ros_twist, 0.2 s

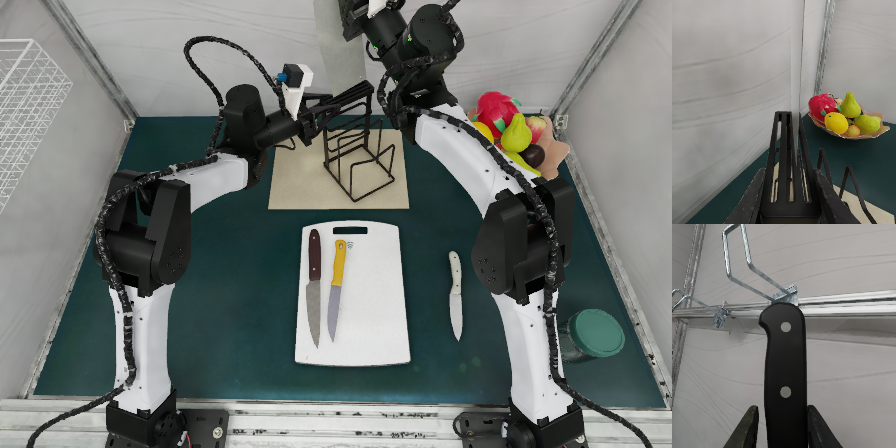R 599 -10 446, 69 52 50, 53 -84 14, 33. L 579 24 204, 54 -84 -1, -84 -54 0, 32. Camera 5 -10 712, 50 3 -87, 1 -100 -3

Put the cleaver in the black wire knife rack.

right_twist: {linear: {x: 0.000, y: -0.002, z: 0.004}, angular: {x: 0.01, y: -0.01, z: 0.00}}
right_gripper: {position: 0.000}
left_twist: {linear: {x: 0.000, y: 0.000, z: 0.000}, angular: {x: 0.00, y: 0.00, z: 0.00}}
left_gripper: {position: 0.000}
